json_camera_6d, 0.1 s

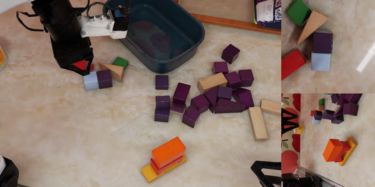R 189 125 558, -59 -31 75, 49 61 63, 44. L -119 -68 744, 17 49 85, 27 81 -52, 48. Camera 699, 0 -54 -84
{"right": {"position": [0.189, 0.125, 0.558], "rotation": [0.649, -0.733, 0.203, 0.486, 0.605, 0.631], "gripper": 0.044}, "left": {"position": [-0.119, -0.068, 0.744], "rotation": [0.948, -0.317, -0.004, 0.269, 0.811, -0.520], "gripper": 0.048}}

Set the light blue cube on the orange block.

{"right": {"position": [0.189, 0.125, 0.557], "rotation": [0.649, -0.733, 0.203, 0.486, 0.605, 0.631], "gripper": 0.044}, "left": {"position": [-0.120, -0.074, 0.744], "rotation": [0.952, -0.303, -0.043, 0.235, 0.815, -0.529], "gripper": 0.049}}
